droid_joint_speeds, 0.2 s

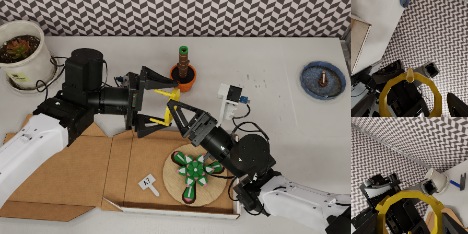R joints 38 90 35 66 -10 65, 332 -4 254, 65 74 17, 43 -17 -89, 75. L joints -21 93 68 -3 61 -93, 339 14 253, 7 -97 -23, 49 -17 85, 93. Camera -1 -5 851, 46 1 -89, 1 -100 0

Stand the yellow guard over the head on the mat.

[0.00, 0.00, 0.00, 0.00, 0.00, 0.00, 0.36, 0.04, -0.02, 0.00, -0.05, 0.03, 0.04, 0.01]
